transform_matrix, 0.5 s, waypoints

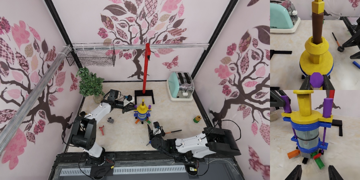R 187 -59 119, 93 25 -25, 26 -97 -1, 42. L 302 60 188, 2 -93 -37, -100 -2 -1, 17. Camera -127 63 894, 65 -1 -76, -3 -100 -1
right matrix: 0.248 0.258 0.934 0.187 0.054 -0.966 0.252 -0.059 0.967 -0.012 -0.253 0.119; gripper: 0.042
left matrix: -0.007 -1.000 0.022 0.302 -0.365 -0.018 -0.931 0.060 0.931 -0.015 -0.365 0.188; gripper: 0.017

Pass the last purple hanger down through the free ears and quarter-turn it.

right matrix: 0.249 0.258 0.934 0.187 0.054 -0.966 0.252 -0.059 0.967 -0.012 -0.254 0.119; gripper: 0.043
left matrix: 0.003 -1.000 0.018 0.301 -0.370 -0.018 -0.929 0.061 0.929 -0.004 -0.370 0.185; gripper: 0.043
